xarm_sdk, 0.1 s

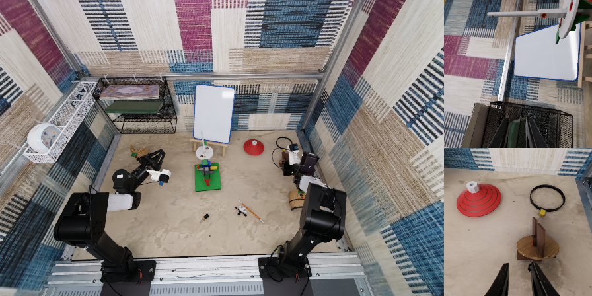R 442 -392 89, 81 11 -58, 13 -99 -1, 21. L 410 195 228, 76 -63 18, 14 -11 -98, 19. Camera -107 -65 902, 62 -1 -78, -2 -100 -1
right.set_servo_cartesian([441.6, -392.2, 88.6, -178.6, -54.7, 6.4])
right.set_gripper_position(191)
left.set_servo_cartesian([410.2, 194.6, 228.0, -79.4, 0.2, -129.8])
left.set_gripper_position(177)

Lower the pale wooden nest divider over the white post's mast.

right.set_servo_cartesian([449.9, -406.6, 95.9, -180.0, -56.4, 9.7])
right.set_gripper_position(181)
left.set_servo_cartesian([410.2, 194.6, 228.0, -79.5, 0.2, -129.7])
left.set_gripper_position(184)
